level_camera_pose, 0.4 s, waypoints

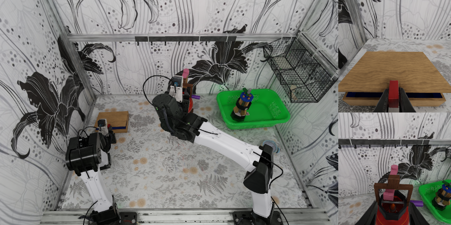R 39 525 536, 22 10 97, 97 0 -22, 46. L -334 851 579, -6 26 96, 100 1 5, 12. Camera 919, 0 78 63, 100 0 0
R510631384522510597597500478046 L417713395494526596600501505012

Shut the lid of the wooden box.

L416718394495527596600501505010
